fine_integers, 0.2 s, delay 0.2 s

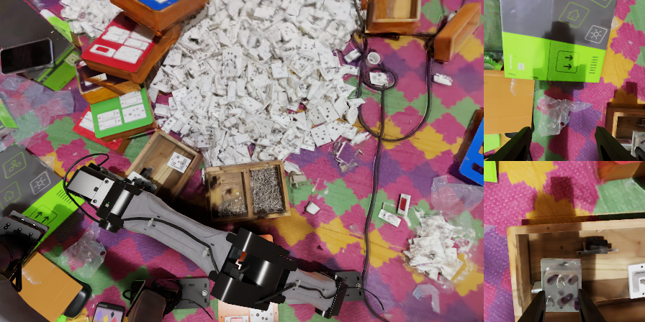R 250 273 84, 22 27 -94, 81 -59 3, 33. L 150 448 202, 20 36 -91, 86 -51 0, 65. Camera 149 7 769, 25 -1 -97, -4 -100 0
25025,27331,8350,-26370,-13561,-4890,3292,15026,44758,20174,-25002,-14303,-5341,6527

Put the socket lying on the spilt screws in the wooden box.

25133,29058,4340,-25900,-13853,-4845,0,15020,44759,20191,-24999,-14304,-5340,6460
